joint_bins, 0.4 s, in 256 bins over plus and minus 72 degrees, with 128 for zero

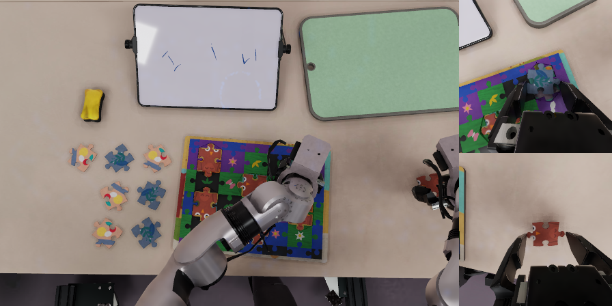R joints -69 -74 68 49 45 47 58, 282 -380 46, 27 8 -96, 24 -97 -1, 67. L joints -77 -13 -45 49 -76 46 46, 328 -141 18, 50 -25 -83, -44 -90 0, 56. Camera 151 -1 859, 24 0 -97, -2 -100 -1

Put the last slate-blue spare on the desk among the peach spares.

128 128 128 128 128 128 128 180 127 130 132 121 124 133 135 147
